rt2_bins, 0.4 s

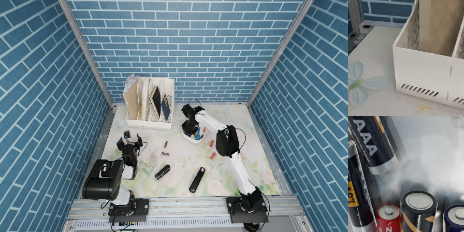R 436 -27 29, 1 17 -99, -65 -75 -13, 11. L 356 341 126, 95 27 -18, 27 -96 -3, 91. Camera -111 85 895, 64 -2 -77, -2 -100 1

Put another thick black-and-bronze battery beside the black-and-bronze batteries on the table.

0 128 128 121 128 128 128 227 128 128 128 128 128 128 0
